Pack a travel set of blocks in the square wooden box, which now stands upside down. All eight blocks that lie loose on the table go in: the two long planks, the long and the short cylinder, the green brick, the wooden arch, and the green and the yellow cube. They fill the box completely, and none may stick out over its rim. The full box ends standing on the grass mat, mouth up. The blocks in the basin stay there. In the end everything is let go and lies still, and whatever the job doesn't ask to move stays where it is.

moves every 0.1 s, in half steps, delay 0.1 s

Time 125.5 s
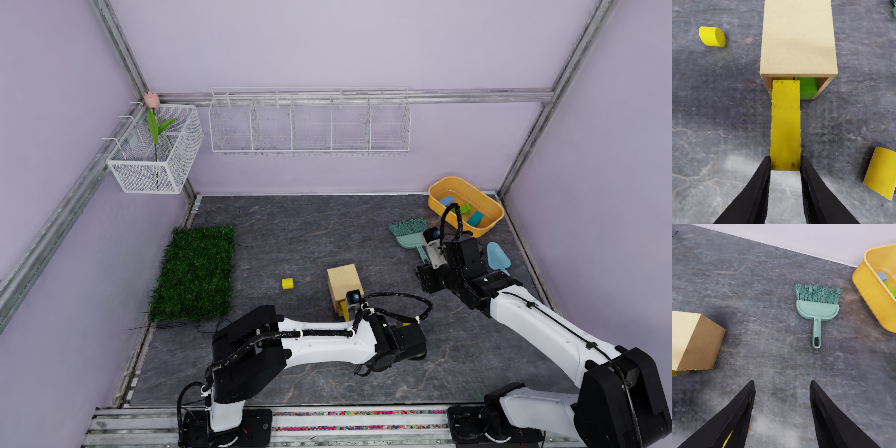C550 R555690367476573564594500535054 L507706331482580557596502526028

hold
hold
L501496499
L500496500
L500496500
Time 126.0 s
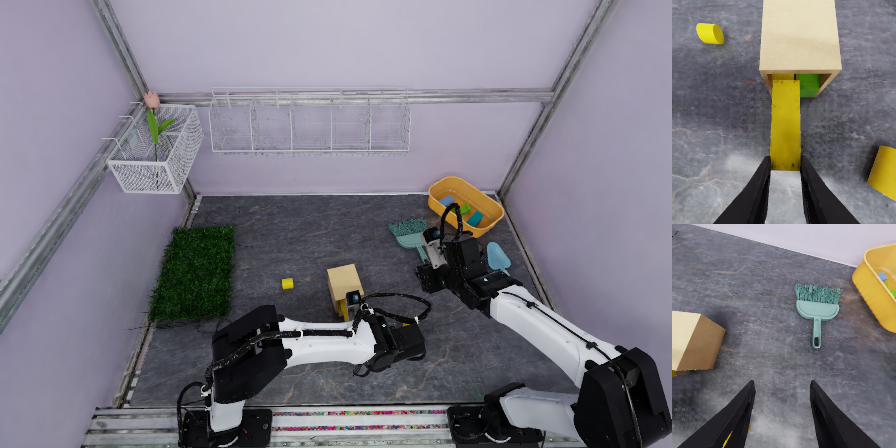C550 R555690367476573564594500535054 L507707330483581556597503526028

L500496500
L500494500
L500496500
hold
hold
hold
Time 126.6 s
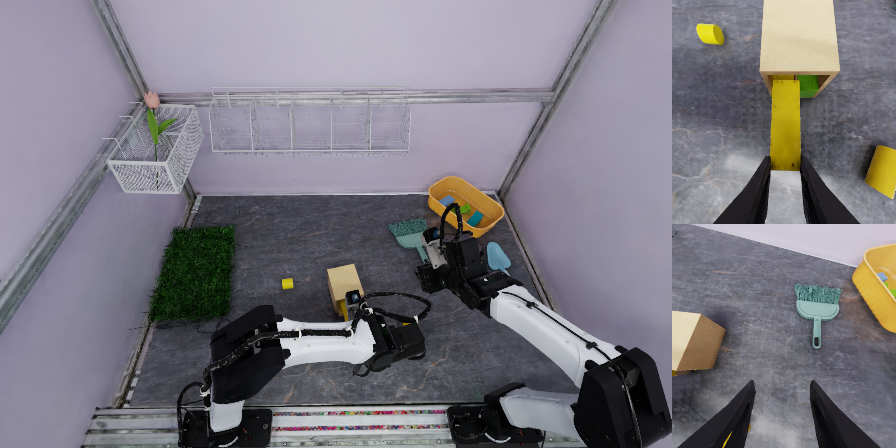C550 R555690367476573564594500535054 L507706331483581556597502526028

hold
L500498508
L502496517500502500490
L498492530501502499490
L497486538502502496490
L497484544503504494490
L496486545503504494490
L494492546504504499490
